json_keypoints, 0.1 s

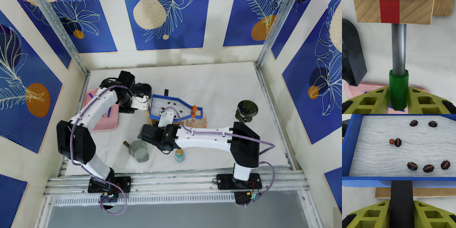R 237 38 162, 78 8 -62, -8 -97 -22, 20. L 340 198 152, 26 -3 -97, -96 8 -26, 16. Camera -177 -33 935, 52 4 -86, -1 -100 -5
{"right": {"points": [143.1, 29.1, 236.6, 238.3, 57.7, 166.3, 235.0, 18.7, 157.5]}, "left": {"points": [309.3, 201.9, 268.0, 323.1, 199.6, 147.5, 357.5, 196.8, 156.8]}}

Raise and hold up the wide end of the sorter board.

{"right": {"points": [142.9, 29.0, 236.4, 237.6, 51.7, 164.9, 235.4, 24.6, 158.8]}, "left": {"points": [309.1, 183.8, 265.9, 329.2, 172.7, 147.7, 348.8, 170.9, 152.9]}}
